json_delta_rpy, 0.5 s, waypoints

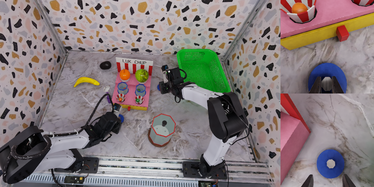R 442 -118 67, 61 22 -76, 35 -94 1, 40. L 236 133 27, 68 -28 -67, -39 -92 -1, 15. Camera -102 14 843, 53 0 -85, 4 -100 2

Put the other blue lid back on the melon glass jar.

{"right": {"position": {"x": 20.6, "y": 1.7, "z": -11.4}, "rotation": {"roll": -0.2, "pitch": -0.6, "yaw": 1.0}, "grip": 0.42}, "left": {"rotation": {"roll": -0.1, "pitch": 0.0, "yaw": -0.1}, "grip": 0.08}}
